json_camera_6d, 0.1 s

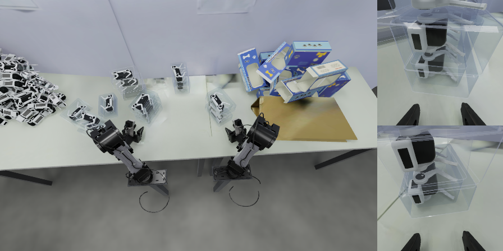R 256 13 1065, -39 -56 73, 90 -38 19, 53. L -308 11 1068, 35 -64 68, 93 30 -19, 52. Camera 987, -2 -46 -89
{"right": {"position": [0.256, 0.013, 1.065], "rotation": [-0.170, -0.733, -0.658, 0.904, -0.382, 0.192], "gripper": 0.053}, "left": {"position": [-0.308, 0.011, 1.068], "rotation": [0.082, -0.704, -0.706, 0.933, 0.304, -0.194], "gripper": 0.052}}

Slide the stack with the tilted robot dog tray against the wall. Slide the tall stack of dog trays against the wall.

{"right": {"position": [0.253, 0.005, 1.056], "rotation": [-0.157, -0.693, -0.704, 0.889, -0.410, 0.206], "gripper": 0.052}, "left": {"position": [-0.308, 0.011, 1.068], "rotation": [0.083, -0.705, -0.704, 0.934, 0.302, -0.193], "gripper": 0.053}}
